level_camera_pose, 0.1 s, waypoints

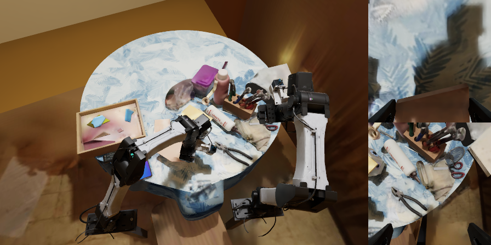R 315 645 439, -3 89 45, 100 0 7, 95. L 9 878 398, 5 100 3, -22 4 -97, 88. Camera 942, -2 84 54, 100 2 0
R579661360497589545600500507095 L502720349505600503478504403088

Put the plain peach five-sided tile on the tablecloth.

L505726347502600502471502404047
